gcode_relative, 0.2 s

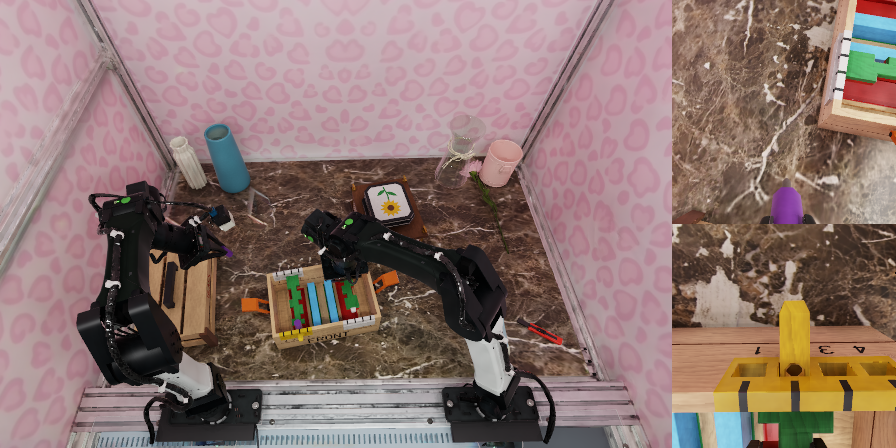R 279 14 97, 17 3 -98, 17 -98 0, 22. L 293 291 200, 22 -57 -79, -94 -35 0, 14. Camera -136 20 940, 55 1 -83, -1 -100 -2

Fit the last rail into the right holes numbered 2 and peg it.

T1 G91 G1 X-2.7 Y1.6 Z-0.5 A0.6 B-2.6 C0.3 S0.0
T2 G91 G1 X0.0 Y0.0 Z0.0 A0.0 B0.0 C0.0 S0.0
